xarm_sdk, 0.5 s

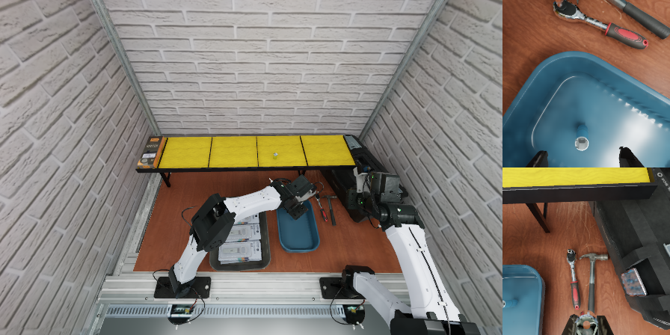R 275 -315 239, 70 0 -72, 0 -100 1, 16. L 282 -139 106, 25 -41 -88, -85 -53 0, 49. Camera -124 61 886, 63 -1 -78, 0 -100 1
right.set_servo_cartesian([274.9, -314.8, 238.9, 179.5, -44.3, 0.4])
right.set_gripper_position(154)
left.set_servo_cartesian([282.5, -139.0, 105.9, 179.7, -28.6, -58.1])
left.set_gripper_position(473)

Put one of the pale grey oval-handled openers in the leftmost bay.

right.set_servo_cartesian([274.9, -314.8, 239.0, 179.6, -44.3, 0.3])
right.set_gripper_position(118)
left.set_servo_cartesian([276.1, -54.2, 141.0, 179.0, -32.8, -66.0])
left.set_gripper_position(566)
